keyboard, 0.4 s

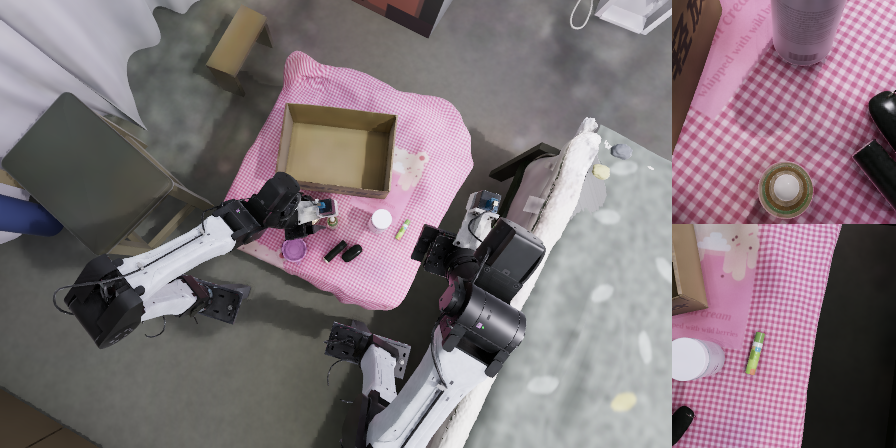R 211 609 65, 14 87 48, 95 2 -31, 95. L -38 823 143, 67 74 7, 11 0 -99, 43. Camera 930, 0 99 16, 100 0 0

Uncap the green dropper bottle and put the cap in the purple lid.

L> d13 f25 s3 k1 e1 j2 x1
